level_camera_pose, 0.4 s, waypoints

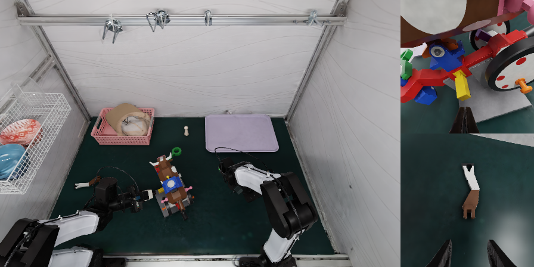R 247 842 401, 64 74 20, 30 0 -95, 45. L -190 811 372, 80 39 45, 25 45 -86, 0. Camera 900, 0 76 65, 100 0 0
R562710350564574520530500405045 L452703343580539545525545414000

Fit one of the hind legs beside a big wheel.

R564713352563575521530501405046 L448704339581539544525545414000
